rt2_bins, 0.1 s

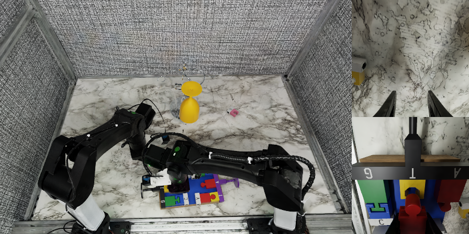R 143 41 75, 0 3 -100, 100 9 0, 30. L 273 178 56, 0 0 -100, -97 -26 0, 40. Camera -92 49 844, 57 -1 -82, -2 -100 0

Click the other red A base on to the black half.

0 128 128 128 128 128 128 255 128 128 128 128 128 128 146
